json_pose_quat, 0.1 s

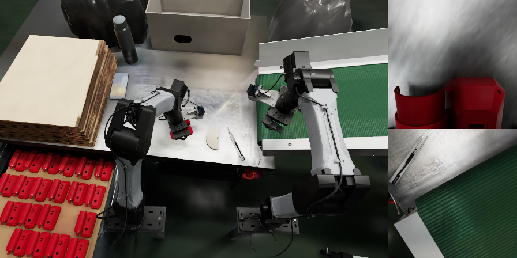R 295 -231 244, 24 0 -97, 84 -50 21, 94. L 360 86 15, 4 -16 -99, -94 -33 1, 92. Camera -106 30 889, 47 0 -88, 1 -100 1
{"right": {"position": [0.295, -0.231, 0.244], "rotation": [0.062, 0.859, 0.497, 0.106], "gripper": 0.094}, "left": {"position": [0.360, 0.086, 0.015], "rotation": [0.051, 0.813, -0.576, 0.063], "gripper": 0.092}}

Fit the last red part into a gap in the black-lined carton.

{"right": {"rotation": [0.061, 0.859, 0.497, 0.105], "gripper": 0.095}, "left": {"position": [0.360, 0.087, 0.015], "rotation": [0.052, 0.814, -0.576, 0.064], "gripper": 0.082}}
